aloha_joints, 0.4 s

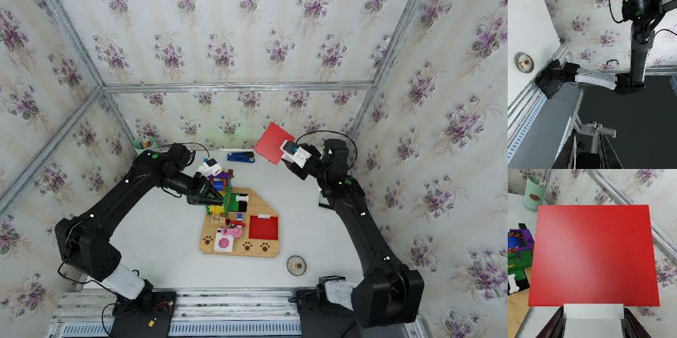R joints 5 73 67 -15 -29 -44, 387 -184 350, 77 56 -30, 62 -57 53, 49. L joints -22 94 92 -80 76 -5, 216 39 336, -34 -91 -24, -13 -20 97, 22. Camera -127 -60 887, 64 -1 -77, -1 -100 0
[-0.386, 1.641, 1.599, -1.391, 1.333, -0.093, 0.25, 0.095, 1.268, 1.171, -0.255, -0.510, -0.761, 0.56]

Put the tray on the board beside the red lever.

[-0.386, 1.641, 1.599, -1.391, 1.333, -0.093, 0.24, 0.151, 1.040, 0.902, 0.218, -0.816, -1.018, 0.07]
